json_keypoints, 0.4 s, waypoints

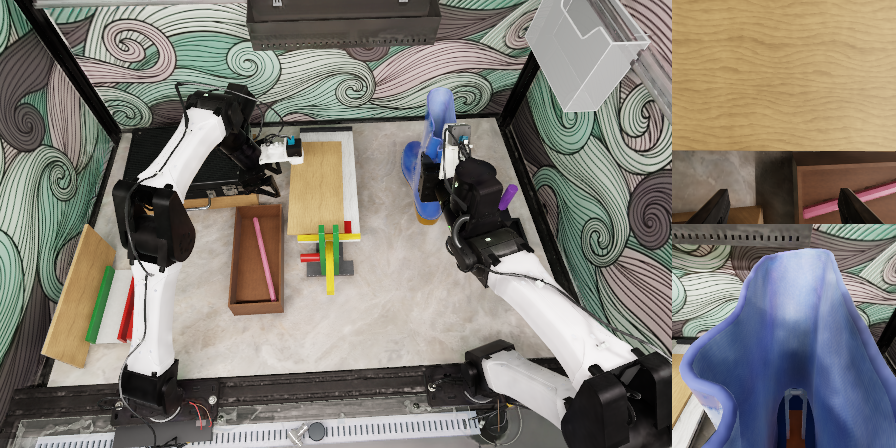R 368 -240 276, 97 2 -22, 3 -100 2, 50. L 440 89 129, -3 -45 -89, -100 3 2, 65. Camera -124 -23 853, 52 -2 -85, -5 -100 -1
{"right": {"points": [251.1, -242.6, 302.7, 367.1, -204.6, 275.5, 369.0, -275.0, 276.5]}, "left": {"points": [444.4, 143.8, 236.0, 397.8, 90.5, 130.1, 483.0, 87.9, 128.2]}}

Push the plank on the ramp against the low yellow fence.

{"right": {"points": [251.5, -242.5, 308.0, 368.9, -223.7, 285.5, 369.8, -255.3, 285.7]}, "left": {"points": [443.7, 144.1, 212.4, 397.3, 90.8, 106.4, 482.5, 88.3, 104.7]}}
